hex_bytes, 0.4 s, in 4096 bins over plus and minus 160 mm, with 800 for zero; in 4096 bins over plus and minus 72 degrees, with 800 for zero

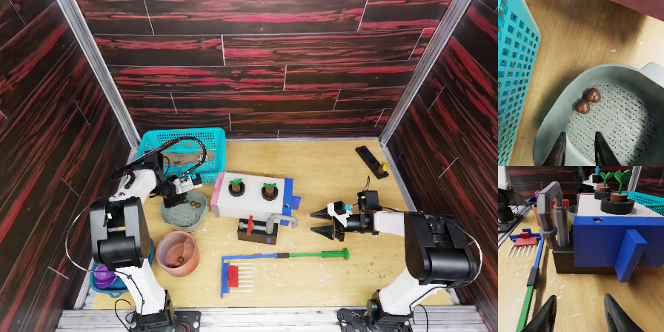R 207 784 394, -97 20 13, 13 0 99, 45. L -243 808 508, 35 90 27, 33 16 -93, 29. Camera 882, -1 78 63, 100 1 0

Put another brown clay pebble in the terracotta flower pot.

8008008008008008008597D078298B7C67F38A9B12
